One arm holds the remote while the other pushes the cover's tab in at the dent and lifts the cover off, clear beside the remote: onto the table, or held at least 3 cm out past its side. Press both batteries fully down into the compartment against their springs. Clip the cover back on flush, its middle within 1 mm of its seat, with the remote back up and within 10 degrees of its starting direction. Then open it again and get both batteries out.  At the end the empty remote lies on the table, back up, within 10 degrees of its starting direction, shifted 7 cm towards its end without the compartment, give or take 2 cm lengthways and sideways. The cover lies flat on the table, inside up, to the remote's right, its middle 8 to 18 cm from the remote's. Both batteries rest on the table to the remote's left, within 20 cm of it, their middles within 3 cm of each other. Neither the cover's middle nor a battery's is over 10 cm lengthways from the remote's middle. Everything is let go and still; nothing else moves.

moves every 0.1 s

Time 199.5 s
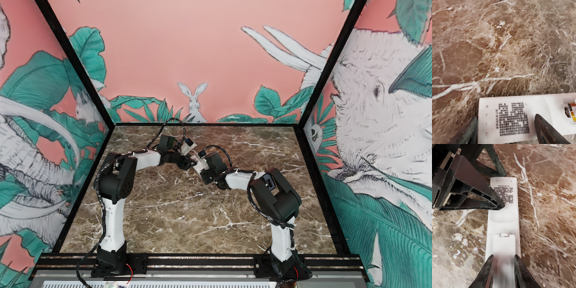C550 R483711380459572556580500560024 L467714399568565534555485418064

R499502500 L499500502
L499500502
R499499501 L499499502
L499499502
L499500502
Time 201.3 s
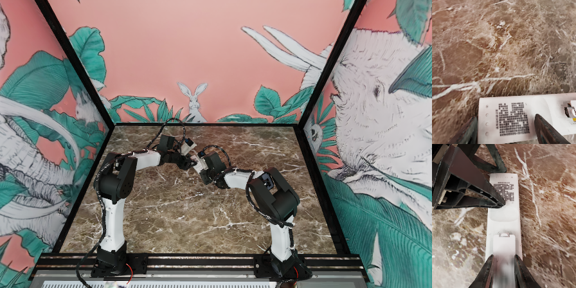C550 R483712381460574554580500559024 L467714399568565534555485418064

L499500502
L499500502
L499500502
L499500502
L499500502
L499500502
L499500502
L499500502
L499500502
L499500502
L499499502
L499500502
R501501499 L499500502
R502501497 L499499502
R502501496 L499500502
R503501496 L499500502
R503501495 L499499502
R503501495 L499500502
R503501495 L499500502
R503501495 L499499502
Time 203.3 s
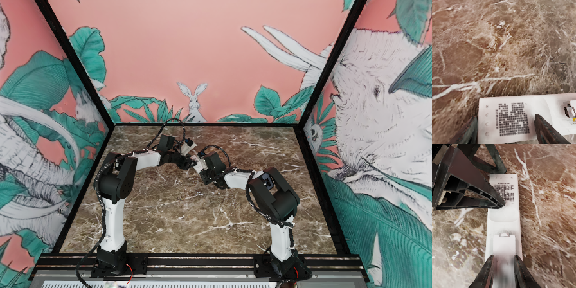C550 R483712381460573555581500559024 L467714399568565534555485418064

R503501495 L499500502
R503501495 L499500502
R503502495 L499500502
R503502495 L499500502
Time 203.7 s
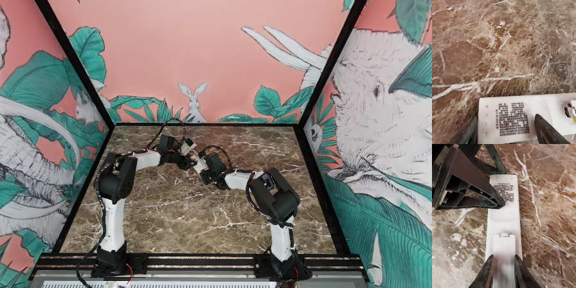C550 R483712381459573555581500559024 L467714399568565534555485418064

R503502496 L499499502
R502502496 L499500502
R502502496 L499499502
R502502496 L499500502
R502502496 L499500502
R502502496 L499500502
R502502496 L499500502
R502502497 L499499502
R502502497 L499499502
R501502498 L499499502
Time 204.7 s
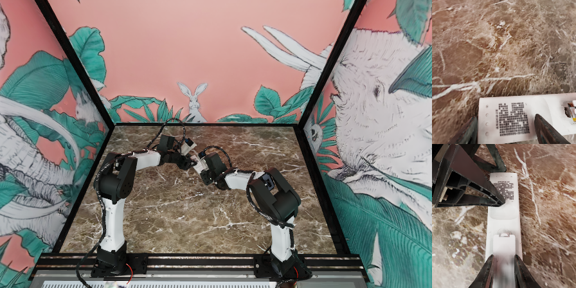C550 R483712380460573555581500559024 L467714399568565534555485418064

R501501498 L499500502
R501501498 L499500502
R501501499 L499499502
L499500502
L499500502
L499500502
L499499502
L499500502
L499499502
L499499502
R501501499499500499514 L499500502
R500501499499500499510 L499500502
